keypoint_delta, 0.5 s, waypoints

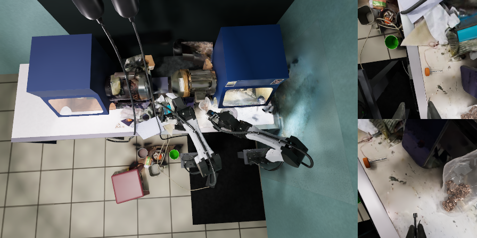R 195 1085 196, -59 73 35, 51 0 86, 2. L 0 1005 151, -18 98 -5, 11 7 99, 21. Camera 1190, 0 98 18, 100 0 0

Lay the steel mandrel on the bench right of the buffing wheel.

R607487457542508547547508531 L506509501499500494500500503
